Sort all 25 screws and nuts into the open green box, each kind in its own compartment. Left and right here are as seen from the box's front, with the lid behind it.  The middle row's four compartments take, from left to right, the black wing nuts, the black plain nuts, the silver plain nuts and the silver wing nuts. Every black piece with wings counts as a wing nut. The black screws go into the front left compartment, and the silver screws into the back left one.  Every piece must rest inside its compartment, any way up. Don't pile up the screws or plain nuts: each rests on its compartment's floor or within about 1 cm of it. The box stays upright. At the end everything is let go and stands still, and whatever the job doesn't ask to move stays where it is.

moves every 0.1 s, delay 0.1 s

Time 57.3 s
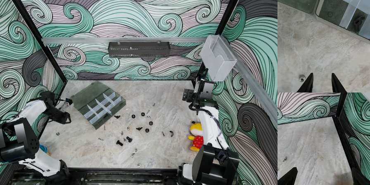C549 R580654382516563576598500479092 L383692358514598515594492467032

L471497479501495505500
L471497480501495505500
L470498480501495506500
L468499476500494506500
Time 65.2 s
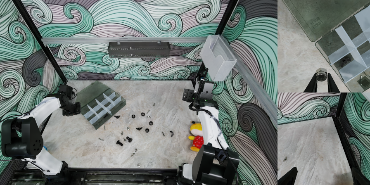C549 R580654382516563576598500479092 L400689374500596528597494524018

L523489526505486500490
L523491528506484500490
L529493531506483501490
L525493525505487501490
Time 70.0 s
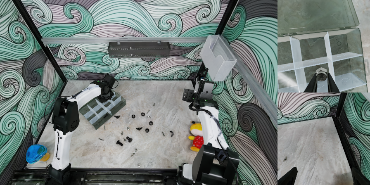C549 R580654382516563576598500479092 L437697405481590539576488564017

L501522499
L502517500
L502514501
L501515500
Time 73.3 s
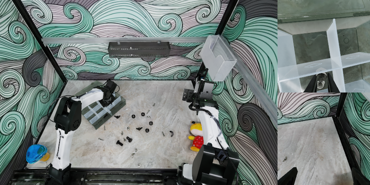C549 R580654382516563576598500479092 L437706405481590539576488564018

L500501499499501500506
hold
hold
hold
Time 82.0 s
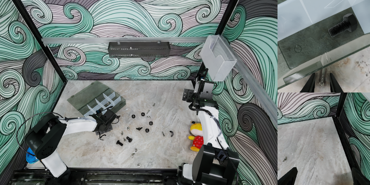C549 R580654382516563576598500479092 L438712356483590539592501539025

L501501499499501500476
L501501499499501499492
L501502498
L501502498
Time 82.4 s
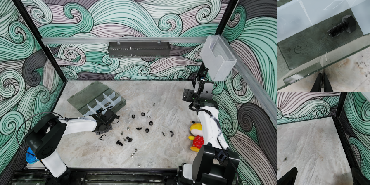C549 R580654382516563576598500479092 L438712357483590540592501538004

L501502498
L501502497
L500502497
L500502497
L500502497
L500502497
L500502497
L500502497
L501502497
L500490497
L500478497
L501458497
L502438500
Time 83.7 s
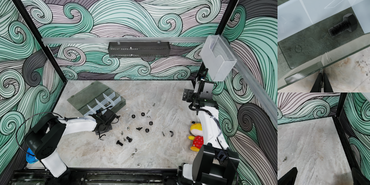C549 R580654382516563576598500479092 L438711355483591537592502538004

L503423504
L499421501
L485441504496505501498
L472460509492510501498
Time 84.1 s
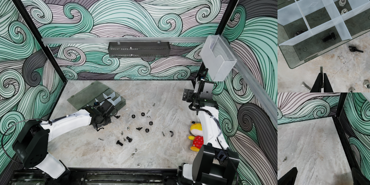C549 R580654382516563576598500479092 L440691358487591540593497537004

L470476509492511501498
L471484513492515500498
L476485518492519498498
L482485520495519497498
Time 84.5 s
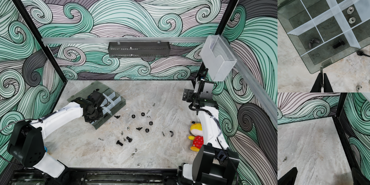C549 R580654382516563576598500479092 L429686363488594532595501532004

L479488524494520498498
L478493522492522499498
L482493521493520499498
L478492522493520499498
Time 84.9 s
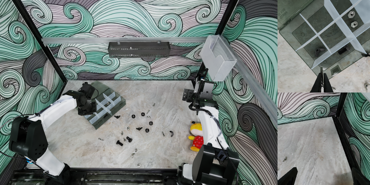C549 R580654382516563576598500479092 L420685370495597525599501517004

L477491522492521499498
L481491520493519499498
L477493520493519499498
L478494517492520500498
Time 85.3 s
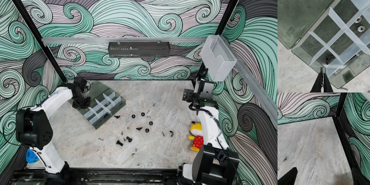C549 R580654382516563576598500479092 L410684379499598518600501502004

L479494518493519500498
L485502511495514500498
L494508502496510500498
L500510499497508499498
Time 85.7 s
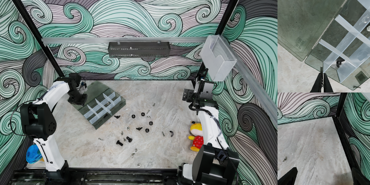C549 R580654382516563576598500479092 L402686384500599512599501488004

L502511500498505499498
L502512501499504499498
L503511502
L502508504
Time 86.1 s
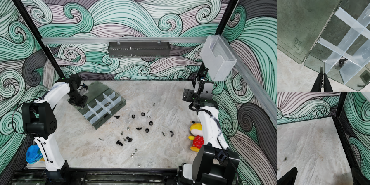C549 R580654382516563576598500479092 L403690384501600509599500483004

L501507505
L501507506501502499498
L501507505
L501504504
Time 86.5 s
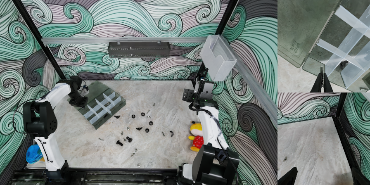C549 R580654382516563576598500479092 L402693384501600509598500481004

L501502503
L501499502
L501499502
L501499502
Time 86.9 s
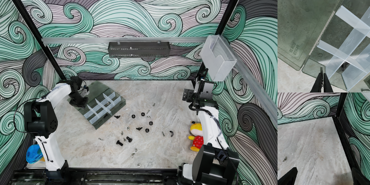C549 R580654382516563576598500479092 L402693385502600509598500481004

L502499502
L502499502
L502499502
L502499502
L502499502
L502499502
L501499501
L501499501
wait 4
L500510501
L500518501
L500524501
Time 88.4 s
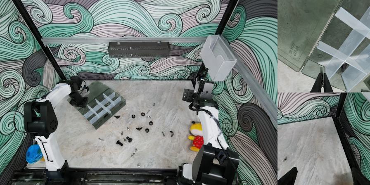C549 R580654382516563576598500479092 L403694385502600510598500481004

L500519501
L499515504
L499512504
L499512503
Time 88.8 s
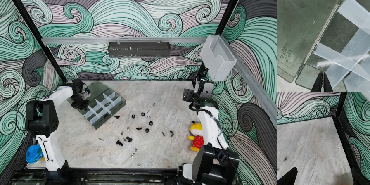C549 R580654382516563576598500479092 L403700385502600509598499481004

L499513501
L498512501
L498511502
L498510501
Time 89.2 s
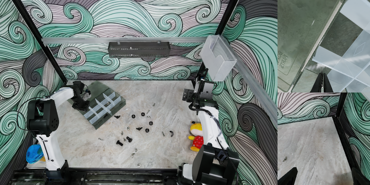C549 R580654382516563576598500479092 L403704385502600509598499481004

L498510501
L498507500
L498504500
L499502500
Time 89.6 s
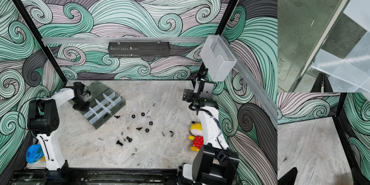C549 R580654382516563576598500479092 L403706385502599510598500481004

L499502499
L499502499
L499502499
L499502499
L499502499
L499502499
L499502499
L499502499
L499502499
L499501499
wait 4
L499500499500499500514
L500500500500499500508
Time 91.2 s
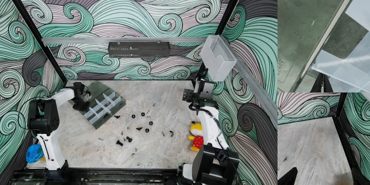C549 R580654382516563576598500479092 L402706385502600509598499481006

L500500500500499500505
hold
hold
hold
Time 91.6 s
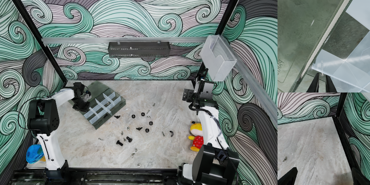C549 R580654382516563576598500479092 L402707385502600509598499481012

hold
L500487501
L500474501
L500453501
L500435502
L512439492502500500500
L524450479501501500500
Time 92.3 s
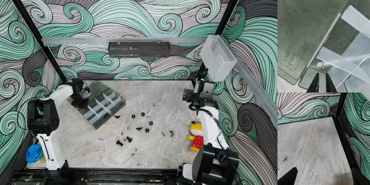C549 R580654382516563576598500479092 L402698387502600509598499481012

L528464472500501500500
L536479470500503500516
L537490471500502500516
L537495471501501500509
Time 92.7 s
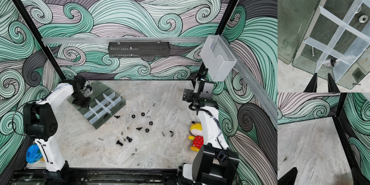C549 R580654382516563576598500479092 L411689380503600509598499478022

L538493476504501500500
L538491479506500500500
L538489482507500500500
L537490482507500500500
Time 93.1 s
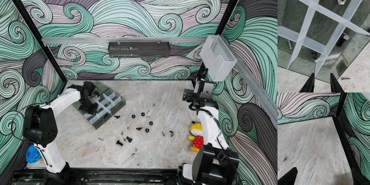C549 R580654382516563576598500479092 L424692370503600506596498474027

L536492482507499500500
L536493481507499500500
L536492481507499499500
L537492482507499499500
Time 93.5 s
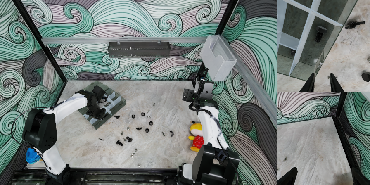C549 R580654382516563576598500479092 L438693361504600507595499470027

L537492482507499499500
L536492482507499499500
L536493481507499499500
L536493481506499499500
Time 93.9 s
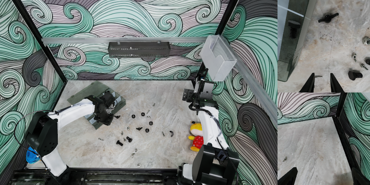C549 R580654382516563576598500479092 L449694354504600509594499467027

L536493481506499499500
L536495482506499499500
L533496484506498499500
L524497490505497499500
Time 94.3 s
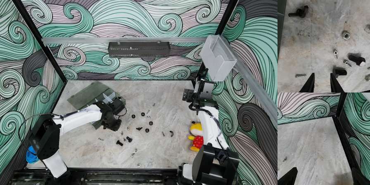C549 R580654382516563576598500479092 L461694346505599511593499464027

L515505498504497500500
L509512504504497500500
L507515505504498501500
L505514504503498501500
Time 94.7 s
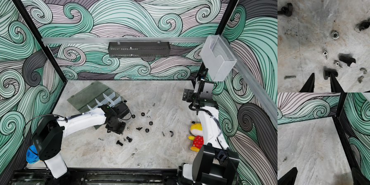C549 R580654382516563576598500479092 L466698344506599513594499465027

L505511503503499500500
L505508503503500500500
L504508502503500500500
L505507502503500501500
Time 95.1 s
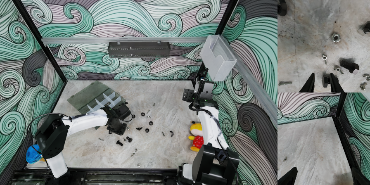C549 R580654382516563576598500479092 L467701344506599513594499465027

L504508501
L504507501
L502504501
hold
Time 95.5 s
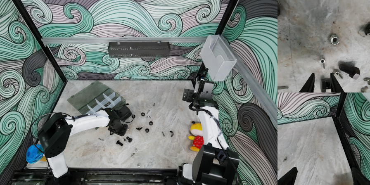C549 R580654382516563576598500479092 L469704344506599513594499465027

hold
hold
hold
hold
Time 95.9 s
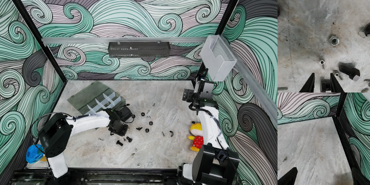C549 R580654382516563576598500479092 L469704345506599514594500465027

hold
hold
L500506501500500499507
L501512501500499499507
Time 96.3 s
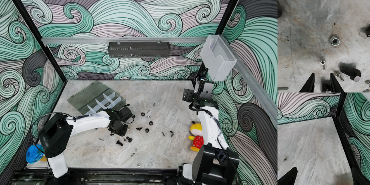C549 R580654382516563576598500479092 L469704345505599515594501466028

L501516502
L502515503
L502513504
L502510504
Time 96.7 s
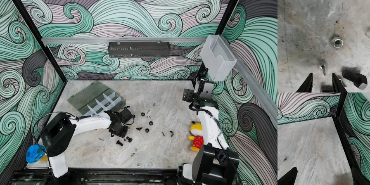C549 R580654382516563576598500479092 L468709345505599515594501466033

L502510504
L501510504
L501511504
L500507503
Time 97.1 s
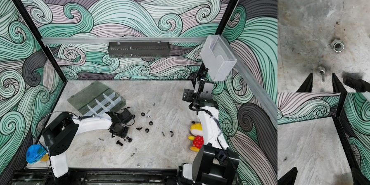C549 R580654382516563576598500479092 L469711345505599516594500466033

L500504502
L500502502
L500501502
L499501502
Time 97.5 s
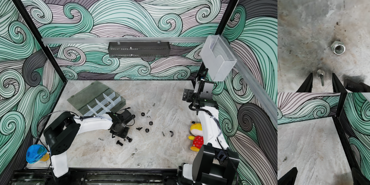C549 R580654382516563576598500479092 L469712345506599516594500466033

L499501502
L499501502
L499501501
L499501501
L499501501
L499502502
L499501502
hold
L500501500500499500467
L500501501500499500467
L499501501499499500486
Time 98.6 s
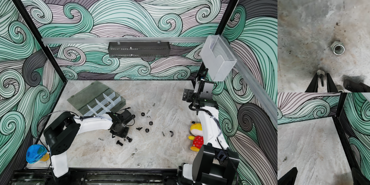C549 R580654382516563576598500479092 L469712345506599516594500466011

L499501501499499500490
L499501501499500500490
L499501500499500500490
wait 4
L500488500
L500475500
L497459514501502500490
L495445529503504498490
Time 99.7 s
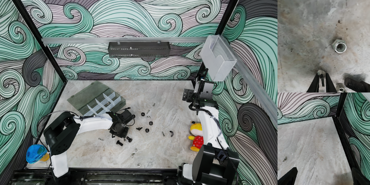C549 R580654382516563576598500479092 L469711345504599514594501466011

L492446541505506496490
L489453542506508496490
L489464538505510497490
L494474524503509498490
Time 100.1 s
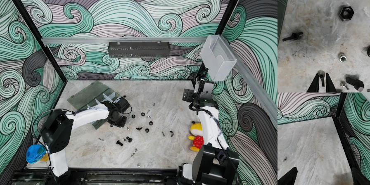C549 R580654382516563576598500479092 L466699358506598519594501465011

L496476526503510498490
L496478530503510498490
L494478537503510497490
L495483530502508498490
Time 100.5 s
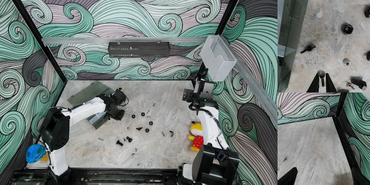C549 R580654382516563576598500479092 L464693368509597523591501459011

L495487530502509498490
L496489531502510498490
L495488539503511497490
L497489530503509497490
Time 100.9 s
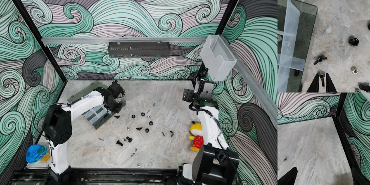C549 R580654382516563576598500479092 L460690381512596525589501454011

L495491532504509497490
L496493533504510496490
L496494541504511495490
L498494532503509496490
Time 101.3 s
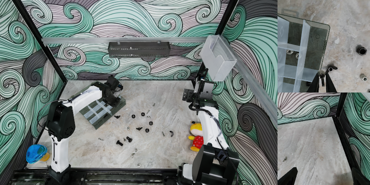C549 R580654382516563576598500479092 L458689390514595527586501450011

L496495533504509496490
L497496533504510496490
L498496538504510495490
L500497531504509495490
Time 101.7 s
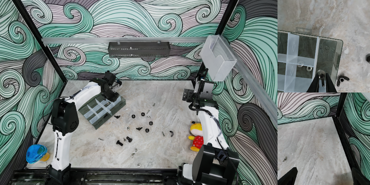C549 R580654382516563576598500479092 L455690401518594529583501445011

L498500525503508496490
L500502519502508496490
L503501518502508496490
L503501516502507496490
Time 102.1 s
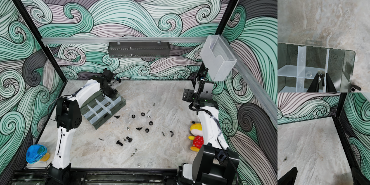C549 R580654382516563576598500479092 L453692410521593530581501441011

L502500513502505497490
L502498511502505497490
L503497511502504497490
L503497511502504496490
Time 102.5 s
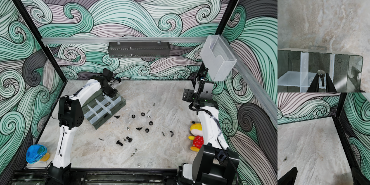C549 R580654382516563576598500479092 L452695413522593530579501439011

L502498511502504496490
L502498510502504496490
L503496508502503497490
L504494506502503497490
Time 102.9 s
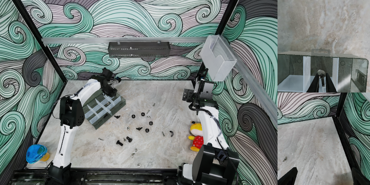C549 R580654382516563576598500479092 L451696415524592530578500438011

L505493504502503497490
L505493503502503497490
L505493503502503497490
L505493503502502497490
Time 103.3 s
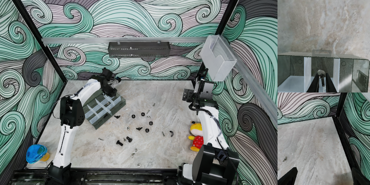C549 R580654382516563576598500479092 L451696416524592530578501437011

L505493503502502497490
L505493503502502497490
L505493503502502497490
L505493503502502497490
L505493504502502497490
L504493504502502498490
L503494504
L501495504
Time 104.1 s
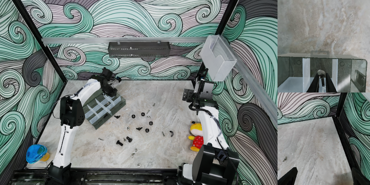C549 R580654382516563576598500479092 L452695416526592530577500436011

L501497503
L501497503
L501497503
L501497503
L501497503
L501497503
L501497503
L501497503
L501497503
L501497502
L500498502
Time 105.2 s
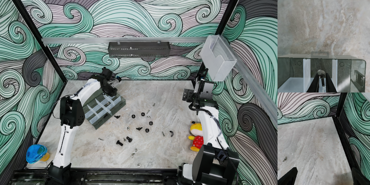C549 R580654382516563576598500479092 L453695416526592531577500436011

L500498502
L500507502
L500514502
L500520502
L500521500
L500516502
L500514503
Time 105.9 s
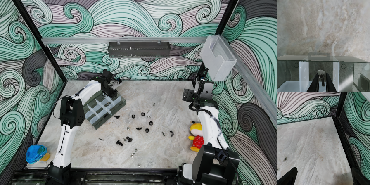C549 R580654382516563576598500479092 L453700416526592530576499435011

L500513503
L500514501
L499516500
L499516500
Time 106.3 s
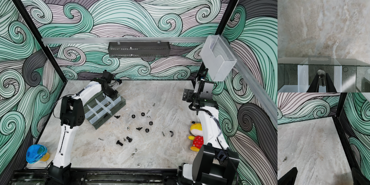C549 R580654382516563576598500479092 L453702416527591532576500435011

L499513500
L499511500
L499510499
L498510498
